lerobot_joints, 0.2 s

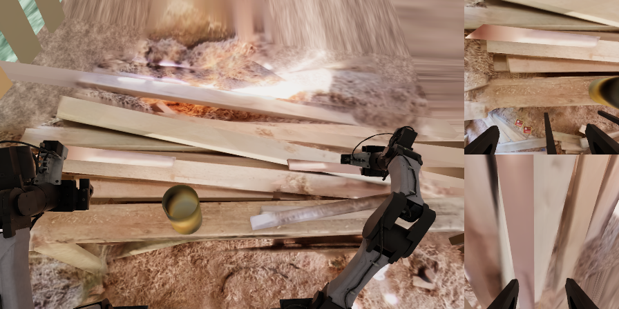R joints -31 125 103 -44 -12 -115, 467 -531 82, 46 -1 -89, 89 -6 45, 51. L joints 12 76 99 -83 7 11, 279 341 315, 49 -1 -87, -2 -100 0, 92. Camera 8 5 979, 48 -7 -88, -4 -100 6
{"right_j1.pos": -30.6, "right_j2.pos": 124.8, "right_j3.pos": 102.8, "right_j4.pos": -43.6, "right_j5.pos": -12.2, "right_j6.pos": -114.7, "right_grip.pos": 55, "left_j1.pos": 11.7, "left_j2.pos": 76.3, "left_j3.pos": 99.1, "left_j4.pos": -83.4, "left_j5.pos": 6.9, "left_j6.pos": 11.1, "left_grip.pos": 100}

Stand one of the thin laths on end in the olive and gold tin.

{"right_j1.pos": -30.5, "right_j2.pos": 126.1, "right_j3.pos": 102.6, "right_j4.pos": -43.5, "right_j5.pos": -11.9, "right_j6.pos": -114.8, "right_grip.pos": 56, "left_j1.pos": 11.7, "left_j2.pos": 76.3, "left_j3.pos": 99.1, "left_j4.pos": -83.4, "left_j5.pos": 6.9, "left_j6.pos": 11.1, "left_grip.pos": 100}
